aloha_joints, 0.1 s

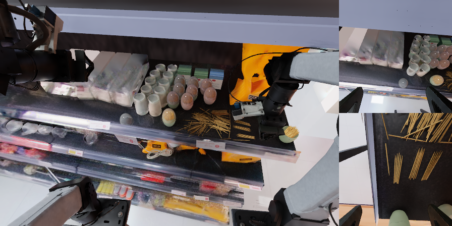R joints -3 97 65 -58 0 -90, 291 -263 74, -1 0 -100, 100 -5 -1, 92. L joints 18 52 64 -48 16 10, 277 287 317, 83 -3 -56, -2 -100 2, 92. Camera -82 -2 572, 64 8 -76, 8 -100 -4
[0.306, 0.903, 1.124, -0.841, 0.279, 0.168, 1.00, -0.050, 1.701, 1.136, -1.014, -0.001, -1.570, 1.00]

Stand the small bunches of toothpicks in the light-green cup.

[0.306, 0.903, 1.124, -0.841, 0.279, 0.168, 1.00, -0.013, 1.759, 1.158, -0.958, -0.004, -1.529, 1.00]
